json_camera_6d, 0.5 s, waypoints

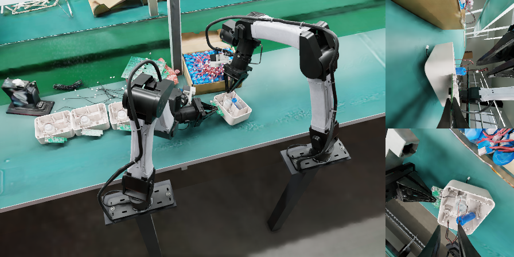R 133 -141 1189, -27 80 54, 60 -30 74, 23. L 77 -68 1204, 89 -18 42, 27 -53 -80, 2. Camera 1004, 0 -57 -82
{"right": {"position": [0.133, -0.141, 1.189], "rotation": [-0.753, -0.525, 0.397, 0.599, -0.297, 0.744], "gripper": 0.023}, "left": {"position": [0.077, -0.068, 1.204], "rotation": [-0.371, -0.825, 0.426, 0.269, -0.534, -0.801], "gripper": 0.002}}

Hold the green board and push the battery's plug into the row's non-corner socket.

{"right": {"position": [0.129, -0.138, 1.189], "rotation": [-0.914, -0.389, 0.112, 0.300, -0.464, 0.834], "gripper": 0.022}, "left": {"position": [0.077, -0.068, 1.204], "rotation": [-0.370, -0.825, 0.426, 0.270, -0.535, -0.801], "gripper": 0.000}}
